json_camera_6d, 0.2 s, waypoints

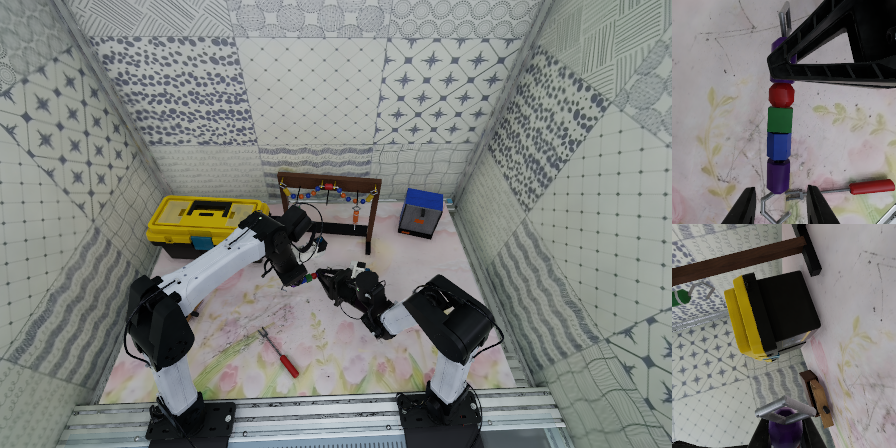R -43 150 858, -76 -36 54, -1 84 55, 16. L -113 147 796, 14 56 82, 56 64 -53, 32. Camera 876, 2 -64 -77
{"right": {"position": [-0.043, 0.150, 0.858], "rotation": [0.647, -0.413, 0.641, -0.011, 0.835, 0.550], "gripper": 0.016}, "left": {"position": [-0.113, 0.147, 0.796], "rotation": [0.815, -0.535, 0.223, 0.562, 0.635, -0.529], "gripper": 0.032}}

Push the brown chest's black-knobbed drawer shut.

{"right": {"position": [-0.043, 0.147, 0.859], "rotation": [0.669, -0.444, 0.596, 0.047, 0.825, 0.563], "gripper": 0.000}, "left": {"position": [-0.158, 0.140, 0.780], "rotation": [0.636, -0.701, 0.323, 0.769, 0.540, -0.343], "gripper": 0.033}}
